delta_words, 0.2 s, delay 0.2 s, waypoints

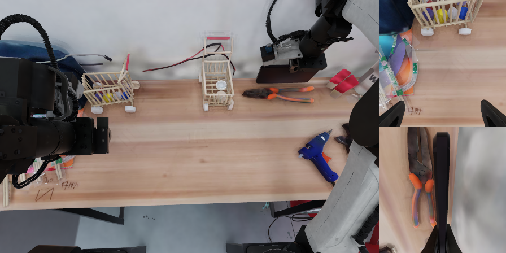R 297 443 419, 3 97 22, -4 -22 97, 8. L -217 416 194, -1 89 45, 100 0 3, 94. Camera 545, 2 89 46, 100 -2 0

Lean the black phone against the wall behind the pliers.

R left 1 down 8 near 8 tipnear 2 close 8 L near 1 ccw 1
